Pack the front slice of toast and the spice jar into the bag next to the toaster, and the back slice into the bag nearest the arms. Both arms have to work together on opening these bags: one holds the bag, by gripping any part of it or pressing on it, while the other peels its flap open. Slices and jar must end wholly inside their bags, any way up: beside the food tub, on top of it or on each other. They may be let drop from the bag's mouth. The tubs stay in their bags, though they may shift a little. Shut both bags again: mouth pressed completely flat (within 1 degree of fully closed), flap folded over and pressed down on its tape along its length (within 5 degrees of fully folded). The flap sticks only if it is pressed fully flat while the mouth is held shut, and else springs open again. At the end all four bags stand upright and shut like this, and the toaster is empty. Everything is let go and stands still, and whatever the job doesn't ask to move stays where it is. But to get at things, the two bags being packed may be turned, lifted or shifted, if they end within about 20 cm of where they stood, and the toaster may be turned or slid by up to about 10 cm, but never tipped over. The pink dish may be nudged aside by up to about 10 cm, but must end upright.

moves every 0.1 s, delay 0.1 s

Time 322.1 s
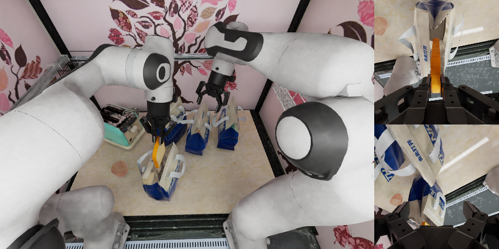C549 R518627383470587461580500439085e563551293 L469625336491592462598502480013e430559253

L502539501502503498490
L502537501502503498490
L501526501502503499490
L501522502502503499490
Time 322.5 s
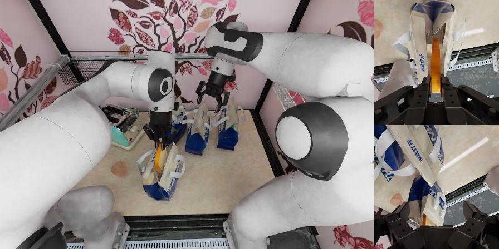C549 R518627383470587461580500439085e563551293 L470633336491592462598501480013e431560252

L501519502502503498490
L502518503502502498490
L502518502501502498490
L501517502501502498490
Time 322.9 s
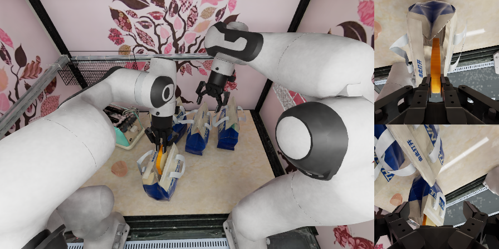C549 R518627383471587461580500439085e563551293 L471638336491592462598502480013e431560252

L501516502501503498490
L502515503501503498490
L502515503501503498490
L502512503501503498490
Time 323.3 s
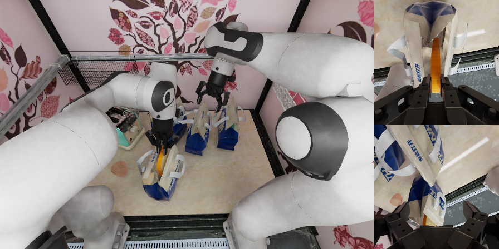C549 R518627383471587461580500439085e563551293 L471641335491592463598502480013e432560252

L501510503501503498490
L501507503501503498490
L501506504501503498490
L501505503500503498490
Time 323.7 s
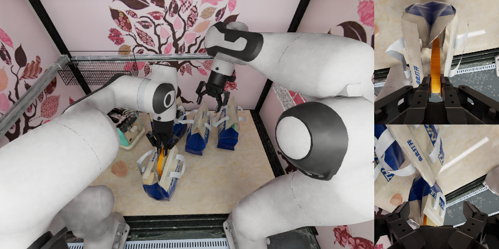C549 R518627383471587461580500439085e563551293 L471643335490592463598502480013e432560252

L501505503500503498490
L501505503500503498490
L501505503500503498490
L501505503500503498490
L501505503
L501504502
L501503501
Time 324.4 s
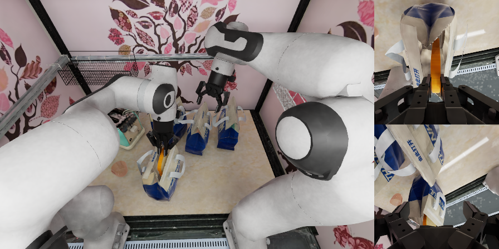C549 R518627383471587461580500439085e563551293 L471644336491592463597501478013e432560252

hold
hold
hold
hold
R487503492498497499500 L501494500505500500514
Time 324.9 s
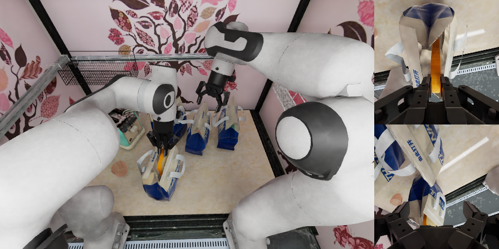C549 R518627383471587461580500439085e562551293 L471644336491592463597500477013e432560252

R474505485496495497500 L502487500509501501511
R463507478494492495500 L502480500513501501511
R467506479494493496500 L500480499513500502500
R466506477493492495500 L499479497514500502500
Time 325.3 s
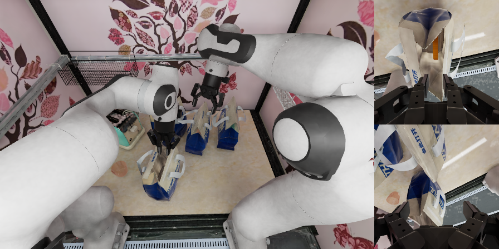C549 R509629379475587457583496445085e560551294 L473641337490595470597502476024e431561248

R466504476493492495500 L498480496516500502500
R463503475492492494500 L497480495517500502500
R470500480493493495500 L495484495514499502500
R468500480493493494500 L493488491514498502500
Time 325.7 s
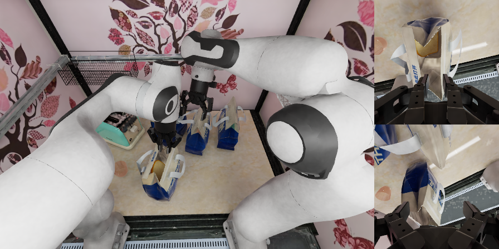C549 R499632372483586451587490452085e557552296 L474636336489598483596506474024e431566239

R467500480493492494500 L492492488515498502500
R463501478492492493500 L492493486516498502500
R469500482493493494500 L492494487514498501500
R467501482493493494500 L492496484515498501500
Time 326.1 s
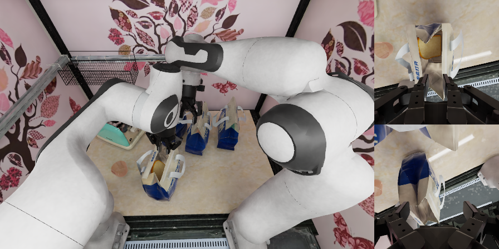C549 R489633366491584446590484460085e553552300 L473634333486599494596512473024e429573230

R466501481493492494500 L491498482516498501500
R465501480492492493500 L491500481516497501500
R469500483493493494500 L491500483515497500500
R473501485494494494500 L491500485514497500500
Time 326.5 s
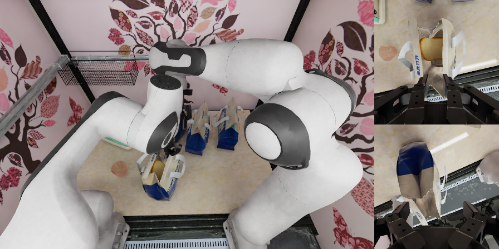C549 R481635361498581442592479467085e548554303 L472634329485599505595516473024e426580221

R478501488494494494500 L491500487513497500500
R482501490495495495500 L492500489511497500500
R484500492495496495500 L494500490510497499500
R486499493496497495500 L495500492509497499500
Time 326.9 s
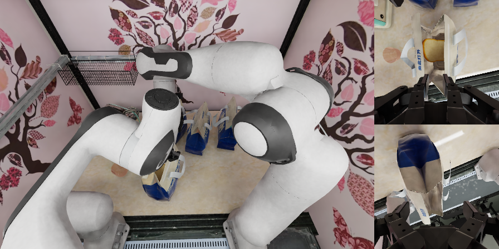C549 R474637357504579439593475473085e543555307 L471634325484598515595519474024e421588214

R489498493496497496500 L496500493508497500500
R490497494497497496500 L496500494507497500500
R491497493497497496500 L496501494506497500500
R491497493497498496500 L497501494506497500500
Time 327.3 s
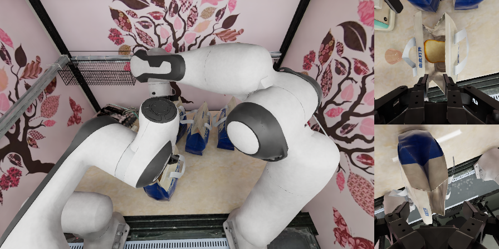C549 R471639355507578437593472477085e540557309 L470634323484597520595521475024e418593210

R491497494497498496500 L497501494506497499500
R494496495498499497500 L498500495505497499500
R496495497498499497500 L498500497504497499500
R498494497498499497500 L498500498503497499500
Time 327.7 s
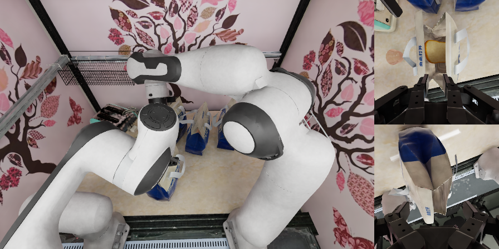C549 R469640354509577437593471479085e539557310 L470635322484596523595522476024e417595208

R498493497498500497500 L498500499503497499500
R499493497499500497500 L499500498502497499500
R499494497499500497500 L499500498502497499500
R499494497 L499500498502497499500
R499494497 L499500498502497499500
R499494497 L499499498502497499500
R499494497 L499499498502497499500
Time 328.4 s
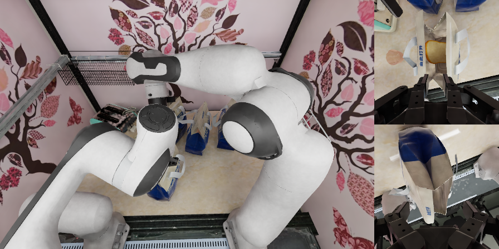C549 R469640354510577436593471479085e539558310 L470635322484596523595521476024e417596208

R499495498 L499499498
R499497499 L499500498
R501499501 L499500498
R502500502
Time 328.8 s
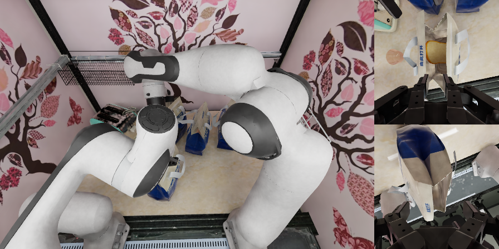C549 R468638353511576436593469479085e538558310 L470635322484596524595521477024e417597208

R502500502
R502500501
R502500501
hold
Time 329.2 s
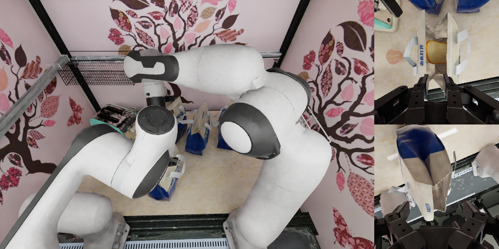C549 R468638353511576436593469479085e538558311 L470635322484596524595521478024e417597207

R502501501
R502501501
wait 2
R502510500 L499502502
R502520499 L498503503
R503528499 L497505505
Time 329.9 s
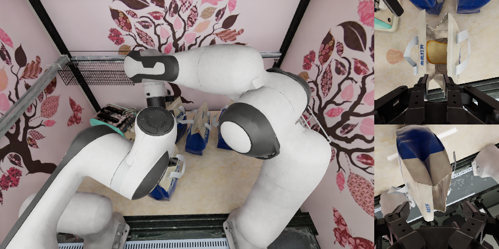C549 R468639353511575435592468479085e537558311 L469635322484596524595521479024e416598207

R503535499 L497506507
R505535498 L497506508
R507533498 L497506508
R512525497502498503500 L497506508
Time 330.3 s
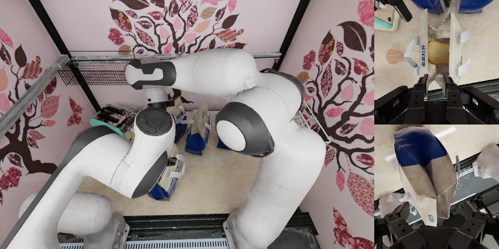C549 R469647353512574434591466478085e536559313 L468637323484596524596521480024e416598207

R516519497502498503500 L497506509
R520514496502498504500 L497506509
R523512496503498504500 L497506509500503501500
R519515497504498506500 L497506509500503501500
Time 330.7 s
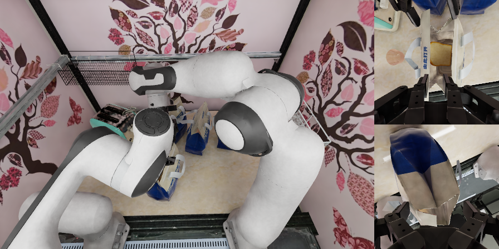C549 R471652352512573433591465478085e536559313 L467638324484596525596521481024e416598207

R515520498505498508500 L497506510499503501500
R510524500506498514500 L497506509499503501500
R506525501506498517500 L497505509499503501500
R504522501506499518500 L498504509499503501500
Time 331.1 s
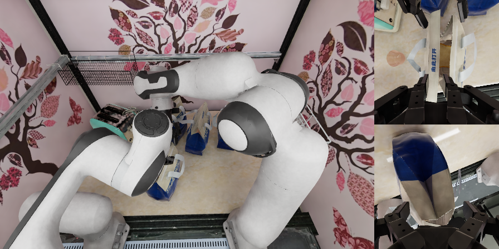C549 R473657353508576435593471479085e537559312 L466640326484595525596521481024e417598207

R505514499505500514500 L499503507499503501500
R504510499504500513500 L500502506499503501500
R503508499504499513500 L501501505498503501500
R502508499504499513500 L501500505498504501500
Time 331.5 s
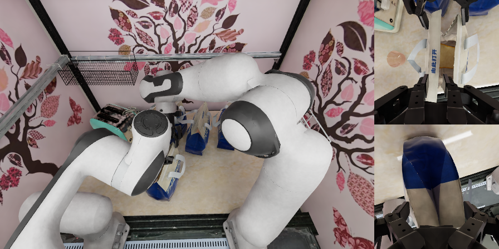C549 R472662354499578437596483478085e539558311 L465640326484595526596521481024e417598207

R503509500505500513500 L501500505498503501500
R503510500505500513500 L501500505498503500500
R503510500505500513500 L501500505498503500500
R503508499504500511500 L501500505499503500500
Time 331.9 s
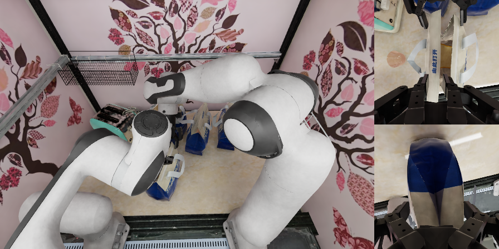C549 R472664355493579439597491478085e540557310 L465641326484595526596521481024e417598207

R504505498503500508500 L501500505499503501500
R504503497503500506500 L501500505499503501500
R504501497503500505500 L501500505498503501500
R504501497503500505500 L501500505498503501500
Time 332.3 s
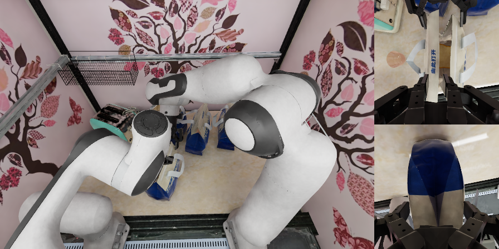C549 R471665356490579439597495478085e541557310 L465641327484595526596521481024e417598207

R504501497503500505500 L501500505498503501500
R504501497503500505500 L501500505498503501500
R504501497503500505500 L501500505498503501500
R504501497503500505500 L501500505
R505501497503500504500 L501499504
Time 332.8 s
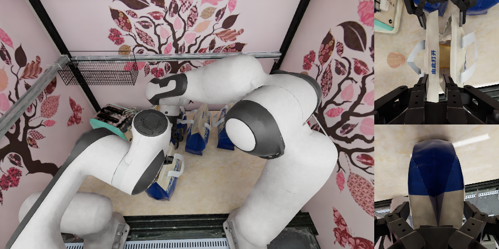C549 R471666356488579440597498478085e541557309 L465641327484595525595522479024e417597207

R504500497 L502499502
R503500497 L503498500
R501500498 L503497499
R499501498 L503497499
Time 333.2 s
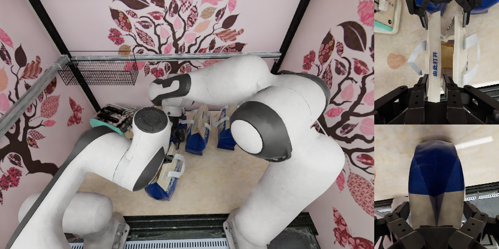C549 R473665355486580442597500477085e543556308 L465641328484596524595522478024e418596208

R499502499 L502497499
R499502499 L502498499
R499502499 L502498499
R499502499 L502498499
L502498499
L502498499
L502498499
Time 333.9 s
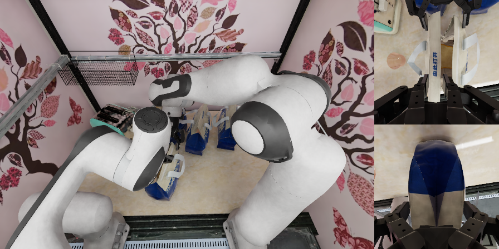C549 R473665355486580442597500478085e543556307 L465641328484596524595522478024e418596208

L502498499
hold
hold
hold
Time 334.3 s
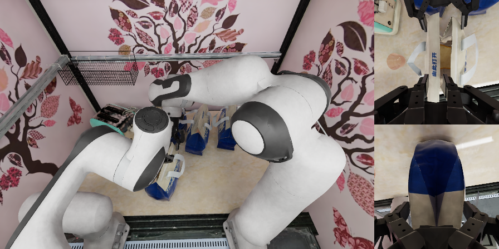C549 R472665355486580442597500478085e543556307 L466640328484596525595522478024e418596208

R500500501499500499460
R500500501499500499460
R500500501499500499460
R500499501499499499460
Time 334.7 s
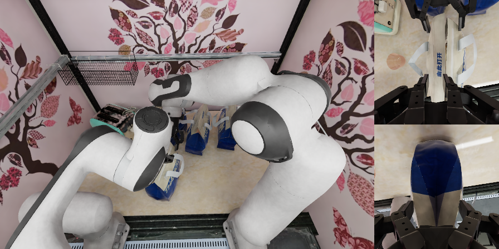C549 R473665355486580442597500478064e543556307 L466640328484596525595522477024e418596208

R500499501499499499460
R500499501499499499460
R500499501499499499460 L500511501
R500499501499499499460 L501521504
